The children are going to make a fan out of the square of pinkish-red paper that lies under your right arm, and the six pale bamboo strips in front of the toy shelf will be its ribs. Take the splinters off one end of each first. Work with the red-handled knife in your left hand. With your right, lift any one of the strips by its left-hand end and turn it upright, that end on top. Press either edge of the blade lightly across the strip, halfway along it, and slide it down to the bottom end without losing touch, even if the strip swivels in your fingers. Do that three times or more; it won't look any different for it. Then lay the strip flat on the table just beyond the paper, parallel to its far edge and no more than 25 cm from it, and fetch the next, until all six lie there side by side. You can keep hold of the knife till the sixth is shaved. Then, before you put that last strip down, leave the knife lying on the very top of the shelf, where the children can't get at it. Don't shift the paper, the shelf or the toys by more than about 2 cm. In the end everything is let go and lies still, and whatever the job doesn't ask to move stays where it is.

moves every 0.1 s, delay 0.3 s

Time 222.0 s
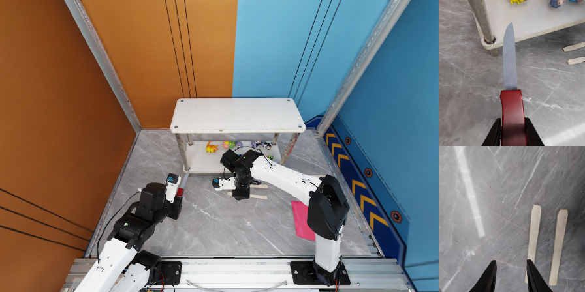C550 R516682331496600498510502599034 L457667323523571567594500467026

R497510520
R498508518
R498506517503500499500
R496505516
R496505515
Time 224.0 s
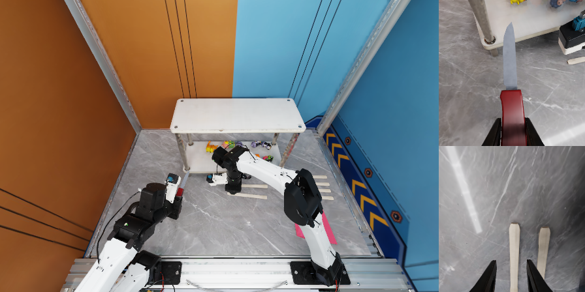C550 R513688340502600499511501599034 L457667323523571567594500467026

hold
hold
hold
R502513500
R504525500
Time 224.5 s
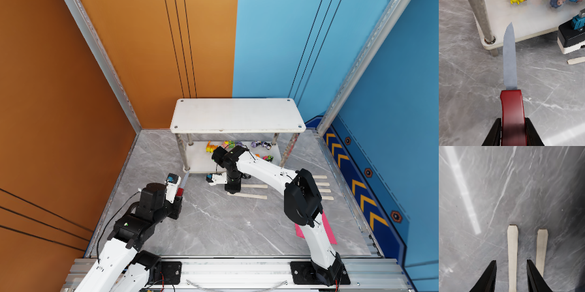C550 R513688340501600499511501599034 L457667323523571567594500467026

R505534499
R504535499
R500529501
R499526501
R499521500
R500518499
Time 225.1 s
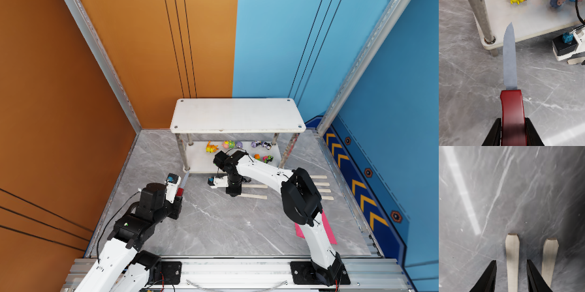C550 R514697340501600499512501599034 L457667323523571567594500467026

R501519497
R501521497
R501521497499499500466
R501521497499499500466
R502521492496499499485
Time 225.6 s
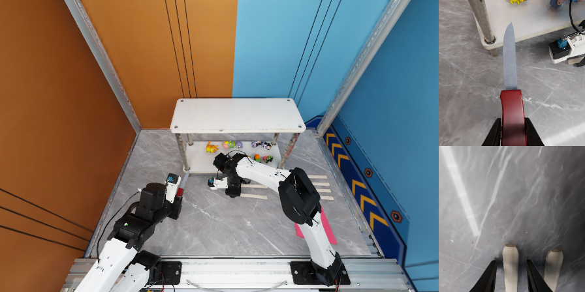C550 R514699341501600500512500599034 L457667323523571567594500467026

R502519490496499499485
R502519489496499499485
R502504490496499498490
R502489491496499498490
R501475492496499499490
R502464493500502505490
R504459491503504512490
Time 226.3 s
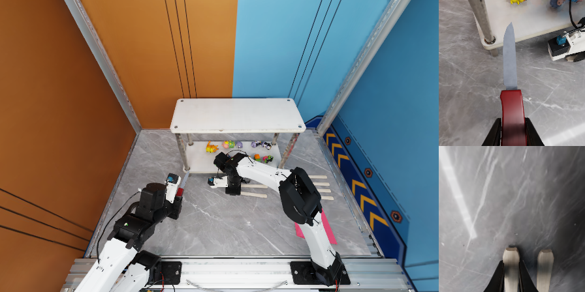C550 R514699342500600502512498599016 L457667323523571567594500467026

R507456488506506517490 L509498501500502500490
R504449493510508522490 L518496502500504500490
R498448499512509525490 L526493504500506500490
R495452500512510525490 L528488507501506499490
R495457499512510525490 L527482510504505498490
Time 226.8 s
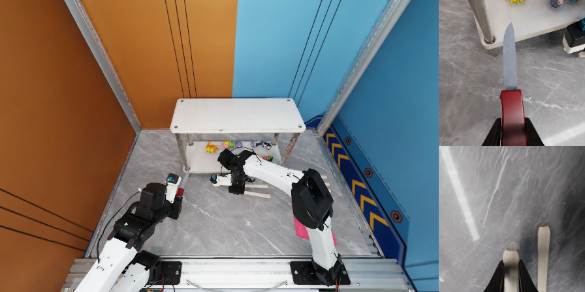C550 R517687340491599506516496599016 L459668322524572565594500465026

R496458499511510525490 L527480511505505498490
R496457499512510526490 L527480510505505498490
R495455501513509527490 L528480510504505498490
R495456501513509527490 L528481510504505498490
R495456502513509527490 L528481509504506498490
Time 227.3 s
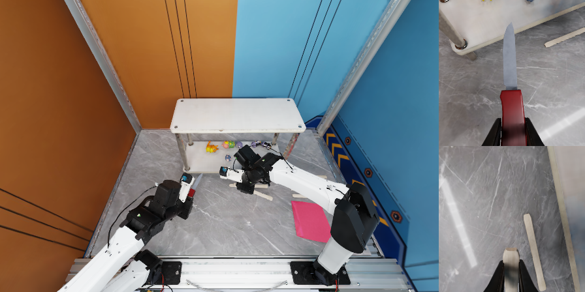C550 R520673338468592522529488595016 L470668323531574560589500454026

R495458502513509527490 L528482509504506498490
R495458502513509527490 L529482509503506498490
R496458502513509528490 L530482509503506498490
R496458503514509528490 L530482509503506498490
R497459503515509528490 L530482508503506497490
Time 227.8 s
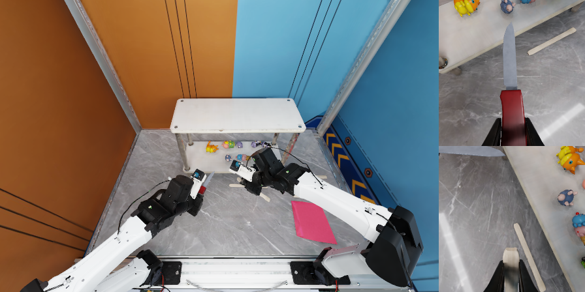C550 R522662337449577538543484589016 L480665325536574556584500446026

R497459502515509529490 L531482507503507497490
R498459503515509529490 L532483507503507497490
R499459503516509529490 L532483506503508498490
R500459504517509529490 L532483506503508498490
R501460503517510529490 L532483506503509498490
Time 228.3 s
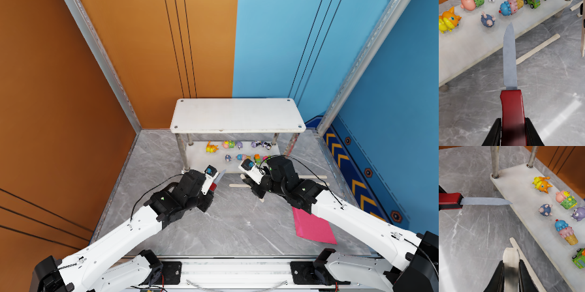C550 R523655336437556553556486581016 L491662327541574553579500439026

R502462503517510528490 L531484505502509498490
R502462503516509527490 L529485504502508498490
R501463501515507524490 L525487502502508498490
R500465500513505520490 L518489501502506498490
R501467499512504518490 L516490501502505498490
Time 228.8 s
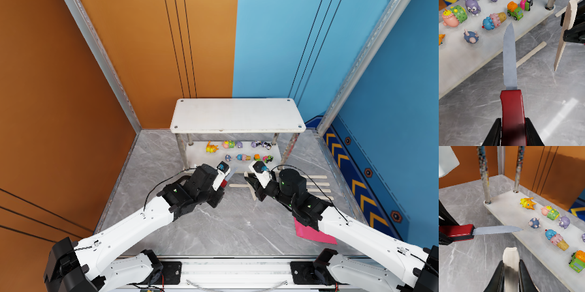C550 R525651337433532567568492573016 L501659329546574550574500432026

R501470497511503516490 L516489501502505498490
R502474496510503515490 L518488502502505498490
R502476495509503515490 L518488502502505498490
R502477495509503515490 L517489501502505498490
R502478496509503514490 L516490501502505498490
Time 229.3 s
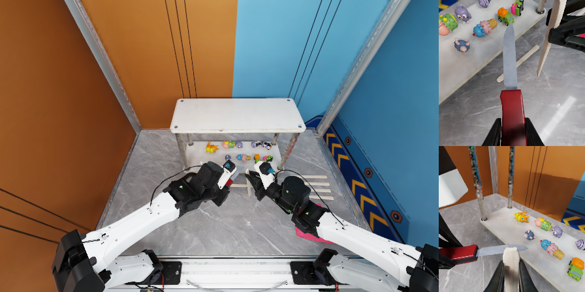C550 R525647338433518572573495569016 L505658329548573548571500429026

R502480496507502512490 L513491500502504498490
R501482497506502510490 L511491501502503498490
R501484496505501508490 L509491500502503498490
R501487496504500507490 L509491500502503498490
R501489495503500506490 L509491501502502498490
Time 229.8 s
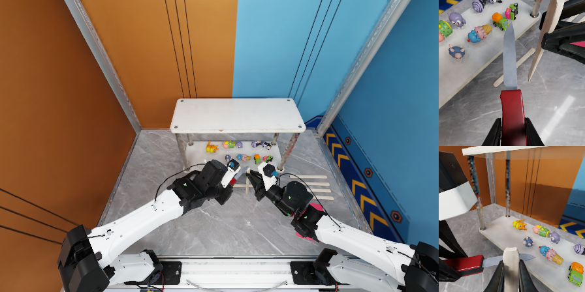C550 R525645338434508575575497566016 L508658330549573547569500427026

R500490496503500505490 L509491501501502498490
R500490497503500504490 L507492501
R501491498502500503490 L504496500
R501494499
R501498499
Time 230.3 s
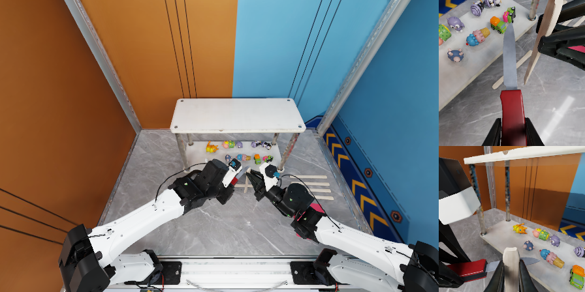C550 R525643337434504575575499566016 L510656330551572547568500426026

hold
R500503500
R500503500
R500503500
R500503500
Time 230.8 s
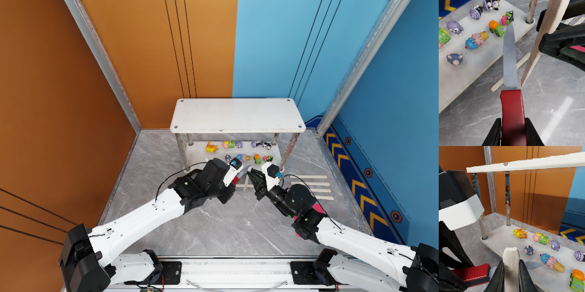C550 R525641337434501575575500566016 L510655330552572547567500426026

R500503500
R500503500
R500502500
R500502500
R500502500 L502502496500502500490
L505504493500503500490
L509504488500505500490
L511504486500505500490
L508519489500504500490
L504535493
L504548491499503500490
R499495501 L503538492498503501490
